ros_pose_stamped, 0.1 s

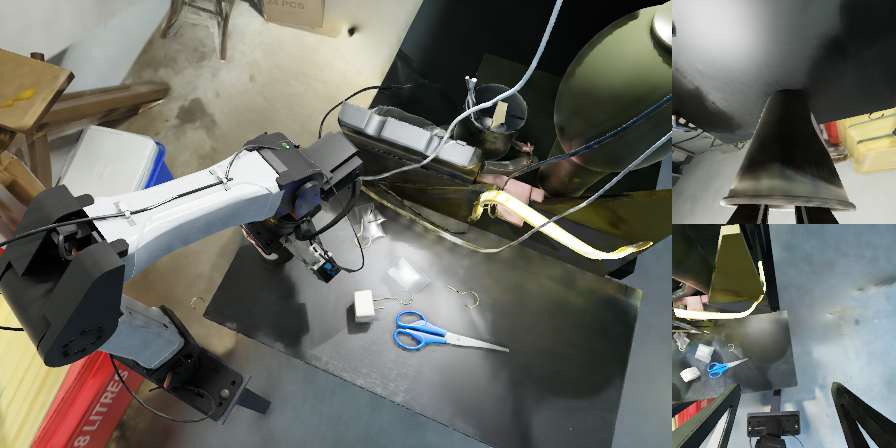R 273 -313 309, 48 -3 -88, -3 -100 1, 92. L 246 228 84, 8 31 -95, -96 29 1, 22. Camera 25 -6 814, 34 19 -92, 48 -88 -1
right_pose: {position: {x: 0.2725, y: -0.3131, z: 0.3090}, orientation: {x: 0.969, y: -0.013, z: 0.247, w: 0.010}}
right_gripper: {position: 0.0922}
left_pose: {position: {x: 0.2455, y: 0.2283, z: 0.0841}, orientation: {x: -0.589, y: 0.791, z: 0.101, w: 0.128}}
left_gripper: {position: 0.0222}

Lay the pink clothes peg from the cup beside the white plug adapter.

left_pose: {position: {x: 0.2456, y: 0.2287, z: 0.0840}, orientation: {x: -0.590, y: 0.791, z: 0.101, w: 0.128}}
left_gripper: {position: 0.0207}
